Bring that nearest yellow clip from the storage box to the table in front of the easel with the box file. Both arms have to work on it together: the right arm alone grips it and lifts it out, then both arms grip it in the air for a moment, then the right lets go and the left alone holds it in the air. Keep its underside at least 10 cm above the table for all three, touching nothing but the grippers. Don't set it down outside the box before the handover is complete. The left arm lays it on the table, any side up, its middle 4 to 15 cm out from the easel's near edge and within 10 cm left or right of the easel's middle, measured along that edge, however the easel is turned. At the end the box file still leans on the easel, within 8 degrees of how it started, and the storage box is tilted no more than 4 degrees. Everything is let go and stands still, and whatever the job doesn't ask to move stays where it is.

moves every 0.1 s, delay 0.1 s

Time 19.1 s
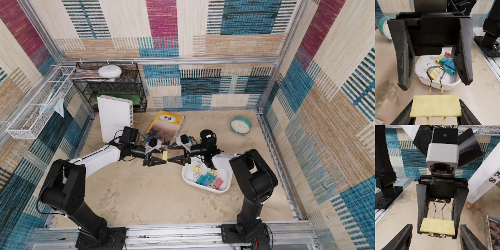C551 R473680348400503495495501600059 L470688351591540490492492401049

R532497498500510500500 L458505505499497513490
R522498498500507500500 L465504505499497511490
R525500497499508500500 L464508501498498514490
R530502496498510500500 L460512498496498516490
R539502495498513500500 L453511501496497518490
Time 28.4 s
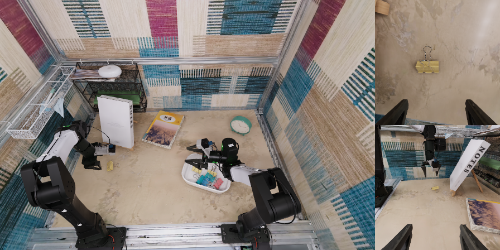C551 R493678347401503516516501599059 L385700353509599495524493403074

hold
hold
hold
hold
hold
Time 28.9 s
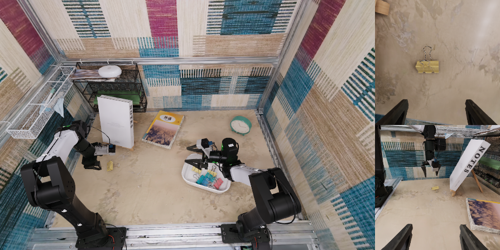C551 R493678347401503516516501599059 L385700353509599495524493403074

done
